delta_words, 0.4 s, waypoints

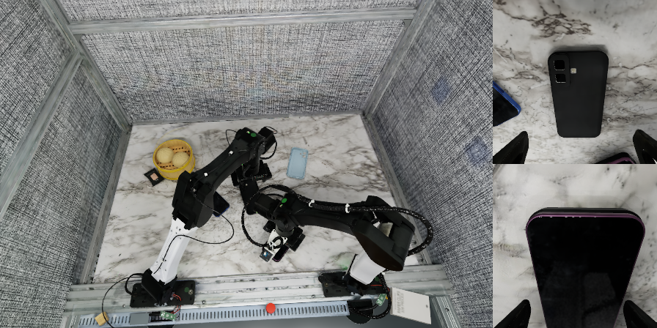R 104 889 277, 3 100 -1, -78 3 62, 83. L -6 835 468, -2 100 -1, 97 2 25, 93. Camera 921, -2 83 55, 100 3 0

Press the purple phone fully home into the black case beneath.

R left 3 up 10 away 2 tipaway 1 tipleft 1 L right 0 open 1
